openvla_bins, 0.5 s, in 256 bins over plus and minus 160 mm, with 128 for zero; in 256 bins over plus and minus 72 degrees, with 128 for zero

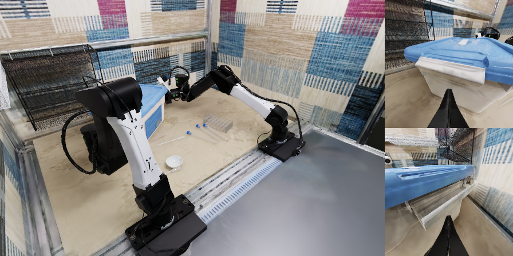R -214 -163 1106, -90 25 -36, -44 -46 77, 0. L -313 6 803, -10 -46 88, 99 -5 9, 0. Camera 564, 0 -84 -54

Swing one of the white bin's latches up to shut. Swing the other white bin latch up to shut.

128 108 118 128 128 128 0 127 110 113 128 128 128 0
